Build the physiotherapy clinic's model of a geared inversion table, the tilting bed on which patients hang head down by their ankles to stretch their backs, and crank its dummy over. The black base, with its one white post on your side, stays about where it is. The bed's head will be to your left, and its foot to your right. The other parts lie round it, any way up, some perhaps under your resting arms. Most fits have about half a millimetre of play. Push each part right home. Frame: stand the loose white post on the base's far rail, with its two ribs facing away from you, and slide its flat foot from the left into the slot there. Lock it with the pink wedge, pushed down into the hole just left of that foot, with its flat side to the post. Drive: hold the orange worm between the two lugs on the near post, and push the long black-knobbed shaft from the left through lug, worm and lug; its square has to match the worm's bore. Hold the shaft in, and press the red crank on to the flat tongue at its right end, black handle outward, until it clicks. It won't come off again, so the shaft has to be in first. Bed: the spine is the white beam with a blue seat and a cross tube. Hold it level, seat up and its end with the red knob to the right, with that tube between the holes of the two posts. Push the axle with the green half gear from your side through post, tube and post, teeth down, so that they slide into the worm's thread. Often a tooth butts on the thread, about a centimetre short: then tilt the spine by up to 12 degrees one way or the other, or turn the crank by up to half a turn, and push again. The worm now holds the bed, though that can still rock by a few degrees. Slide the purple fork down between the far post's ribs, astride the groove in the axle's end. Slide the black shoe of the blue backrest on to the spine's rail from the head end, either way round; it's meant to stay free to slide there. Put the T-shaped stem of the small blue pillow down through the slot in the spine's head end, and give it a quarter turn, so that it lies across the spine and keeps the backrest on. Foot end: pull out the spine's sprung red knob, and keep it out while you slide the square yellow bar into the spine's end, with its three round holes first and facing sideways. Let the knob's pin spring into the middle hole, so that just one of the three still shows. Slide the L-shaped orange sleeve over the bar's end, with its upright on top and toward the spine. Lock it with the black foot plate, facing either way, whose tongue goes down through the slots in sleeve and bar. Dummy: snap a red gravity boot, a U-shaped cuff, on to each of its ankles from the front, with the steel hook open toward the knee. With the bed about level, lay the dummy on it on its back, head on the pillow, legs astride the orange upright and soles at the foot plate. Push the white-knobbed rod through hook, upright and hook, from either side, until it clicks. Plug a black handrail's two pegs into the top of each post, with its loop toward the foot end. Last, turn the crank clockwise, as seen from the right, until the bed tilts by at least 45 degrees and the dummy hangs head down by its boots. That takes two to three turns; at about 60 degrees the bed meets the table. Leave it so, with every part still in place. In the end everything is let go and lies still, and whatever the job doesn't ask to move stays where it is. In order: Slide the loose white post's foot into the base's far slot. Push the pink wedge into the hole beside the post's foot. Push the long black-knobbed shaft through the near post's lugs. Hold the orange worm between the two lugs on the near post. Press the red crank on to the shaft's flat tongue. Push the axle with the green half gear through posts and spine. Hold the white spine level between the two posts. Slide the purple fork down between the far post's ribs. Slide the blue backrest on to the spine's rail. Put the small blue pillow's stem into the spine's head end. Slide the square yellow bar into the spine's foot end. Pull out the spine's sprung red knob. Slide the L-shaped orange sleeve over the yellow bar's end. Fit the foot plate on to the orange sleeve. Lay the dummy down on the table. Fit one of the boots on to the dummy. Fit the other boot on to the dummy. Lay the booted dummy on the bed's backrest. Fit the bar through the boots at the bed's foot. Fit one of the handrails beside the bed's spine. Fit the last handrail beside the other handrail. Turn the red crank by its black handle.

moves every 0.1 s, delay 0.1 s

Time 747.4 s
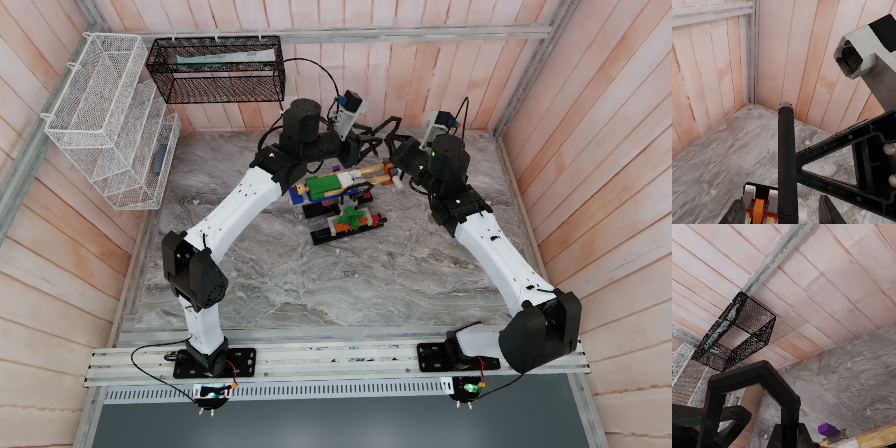C561 R527656388452517586562576520008 L518653386588523542546488412040

R500496503 L500495499
R499496503 L499495500
R499496503 L499495499
R499496503 L499495500
R500496502 L500495499
R500496502 L500495499
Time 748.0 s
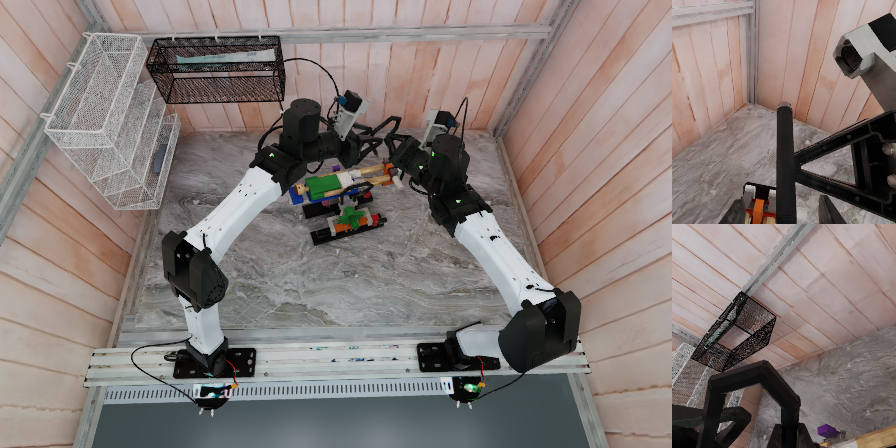C561 R527656389452516586562576520008 L518653386588523542546488412040

R500496502 L500495499
R500496502 L499495500
R500496502 L498494499500500498500
R499497502 L497494497
R499497501 L498494497
R500498501 L498494496
R500498500 L499496497
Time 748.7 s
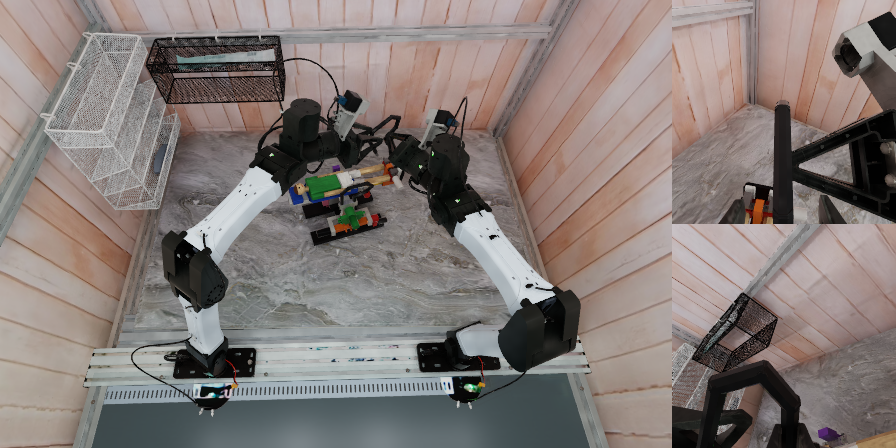C561 R527656389452515587562575521008 L518653386588523542546488412040

R500498500 L499497497
L499497497
L499497497
L499497497
L499497497
L499495497
L499492497
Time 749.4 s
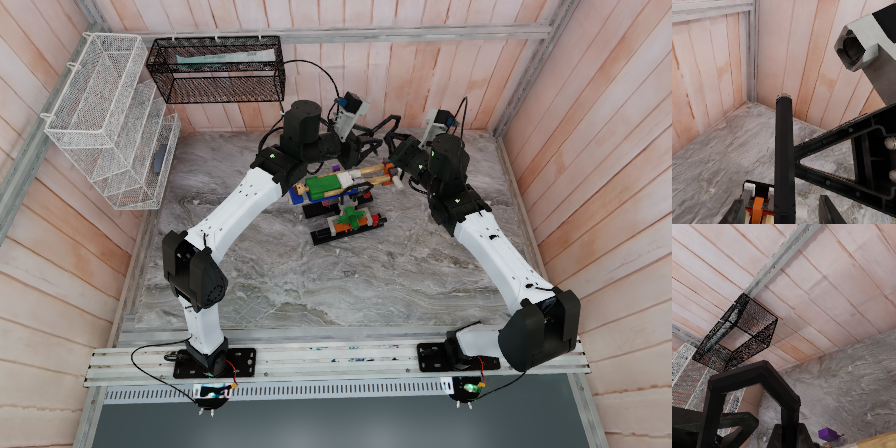C561 R527656389452515587562575521008 L519655386588523542546487412040

L499491497
L499491497
L499491497
L498492498
L499492497
L499492497
L499492497
L495485497502499498500
L491478496504499497500
L492478495503499497500
L493481496503499498500
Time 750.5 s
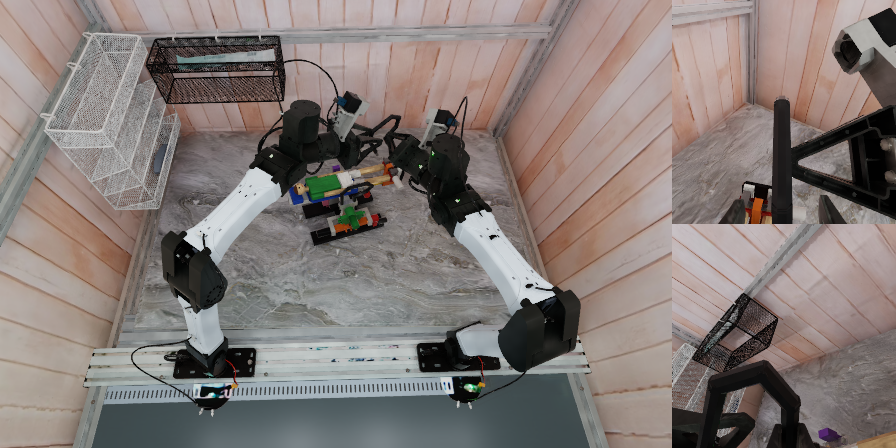C561 R527656389452515587562575521008 L518653385588522542546488412040

L495487498
L496492500
L499496500
L502499500500500500500
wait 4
L500499501499500500460
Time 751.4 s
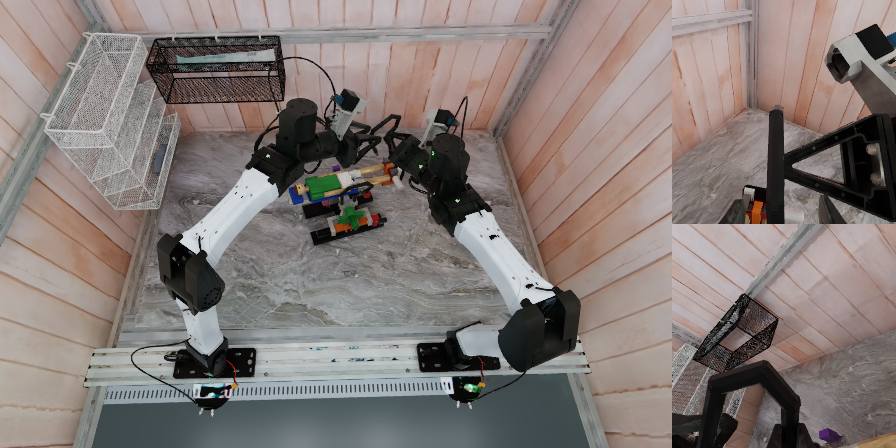C561 R527656389452515587562575522008 L517651384588521543545488412040

L500499501500500500460
L500500501500500500482
L502501499500501500493
L502502499500501500493
